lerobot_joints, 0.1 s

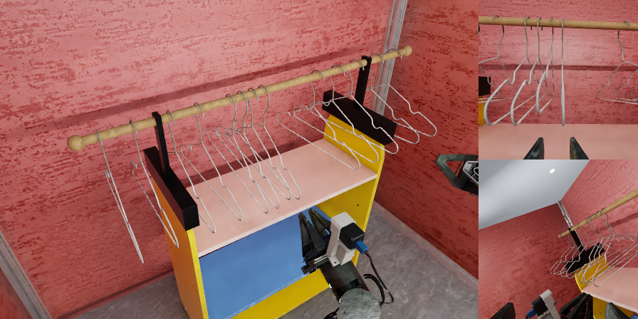R joints -6 61 75 26 -52 63, 258 -192 590, 54 74 39, 82 -36 -44, 70. L joints -52 97 75 61 -44 28, 372 20 475, 89 -1 46, -3 -100 3, 21. Camera -2 351 952, 73 -37 -57, -47 -88 -3
{"right_j1.pos": -5.6, "right_j2.pos": 61.0, "right_j3.pos": 75.5, "right_j4.pos": 26.5, "right_j5.pos": -52.3, "right_j6.pos": 63.4, "right_grip.pos": 75, "left_j1.pos": -51.9, "left_j2.pos": 96.9, "left_j3.pos": 75.3, "left_j4.pos": 61.3, "left_j5.pos": -43.9, "left_j6.pos": 27.7, "left_grip.pos": 23}

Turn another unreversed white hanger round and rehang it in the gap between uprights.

{"right_j1.pos": -5.5, "right_j2.pos": 62.5, "right_j3.pos": 76.3, "right_j4.pos": 26.0, "right_j5.pos": -52.4, "right_j6.pos": 63.4, "right_grip.pos": 75, "left_j1.pos": -52.2, "left_j2.pos": 97.4, "left_j3.pos": 76.2, "left_j4.pos": 61.3, "left_j5.pos": -43.3, "left_j6.pos": 27.6, "left_grip.pos": 22}
